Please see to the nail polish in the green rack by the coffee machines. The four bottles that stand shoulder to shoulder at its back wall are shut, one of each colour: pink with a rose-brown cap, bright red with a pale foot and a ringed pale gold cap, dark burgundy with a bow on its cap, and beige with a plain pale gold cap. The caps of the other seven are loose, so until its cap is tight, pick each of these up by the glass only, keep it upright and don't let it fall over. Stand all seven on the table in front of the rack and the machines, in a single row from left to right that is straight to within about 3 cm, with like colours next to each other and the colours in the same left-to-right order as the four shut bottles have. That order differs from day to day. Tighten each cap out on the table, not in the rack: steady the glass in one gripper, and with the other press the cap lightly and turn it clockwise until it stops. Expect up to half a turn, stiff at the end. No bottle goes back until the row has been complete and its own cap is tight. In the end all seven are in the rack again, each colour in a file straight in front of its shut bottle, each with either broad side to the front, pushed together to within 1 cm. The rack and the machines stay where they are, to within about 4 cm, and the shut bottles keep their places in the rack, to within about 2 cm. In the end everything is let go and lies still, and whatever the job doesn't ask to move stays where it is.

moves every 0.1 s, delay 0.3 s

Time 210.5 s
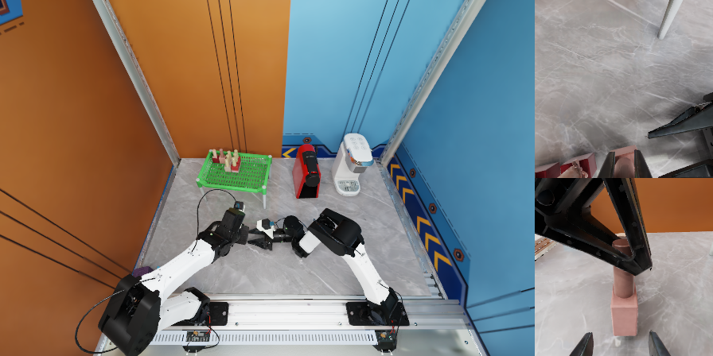C550 R477711349400509500500503600041 L471697354515577562597500477015

L475449511494499503490
R491501501 L472463522493500504490
R483501501500501499500 L469472531493501503490
R474501501 L467488541494502502490
R468505500499500497500 L468498547495503501490
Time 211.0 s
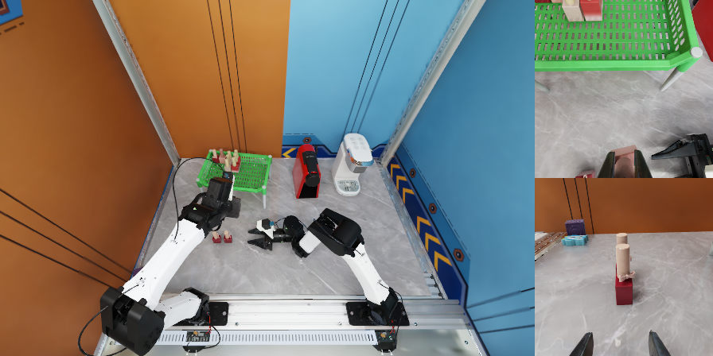C550 R477711349400509500500503600041 L465667365512573567599499484015

R467510499498500496500 L473501551497505501490
R470517500497501494500 L476499554498505500490
R481523500497501494500 L482496556500506500490
R490528500496501494500 L486495556501505499490
R496529500496501494500 L492496554501505499490
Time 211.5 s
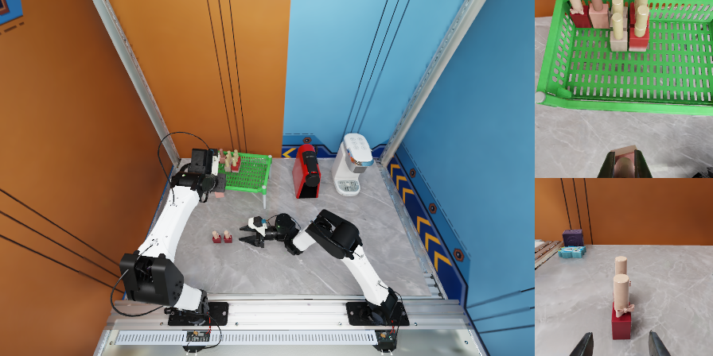C550 R468706349400506500500500600041 L451663382507578563599500489015

R497526499497501495500 L496498552500504499490
R497522499498501496500 L498500551500504499490
R497521499498501496500 L497501550499504499490
R497518498498500496500 L496502542498503499490
R498510498 L496504535497502499490
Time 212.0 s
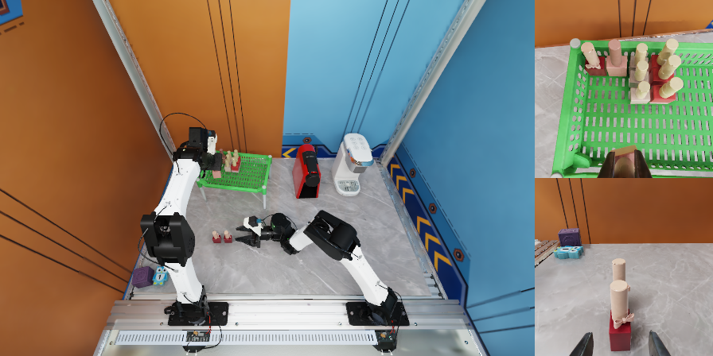C550 R465707350400508501501501600041 L445663410508577563599501487015

R498502499 L497505515496502499490
L498506501496502499490
L498506492495503500490
L498503494497502500490
L498501496
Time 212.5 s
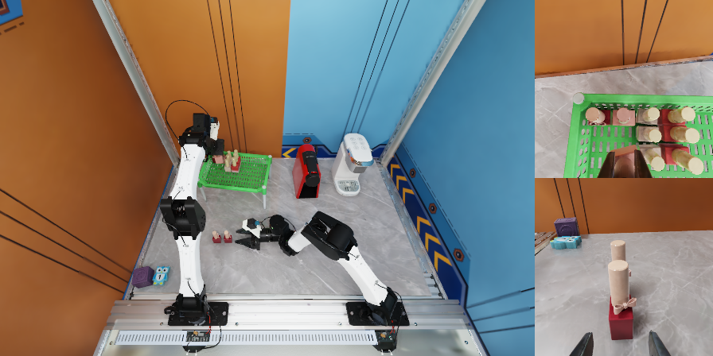C550 R464712349401512501501503600041 L445663428508576565599501486015

L498499498
L498499499
hold
hold
hold
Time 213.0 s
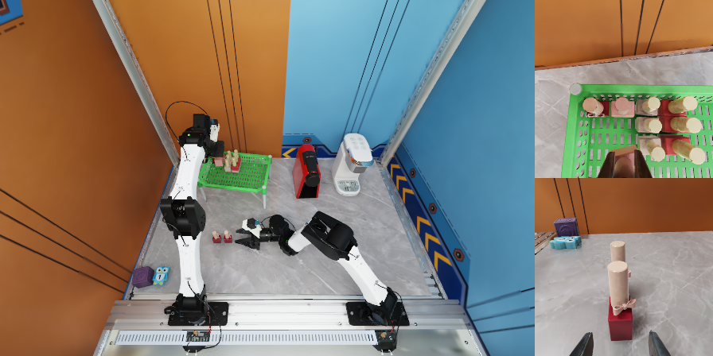C550 R464712349401512501501503600041 L444664426509578562599500485015

hold
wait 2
L501504503501503499490
L501507506502506499490
L501511509503508500490
L501513511504509500490
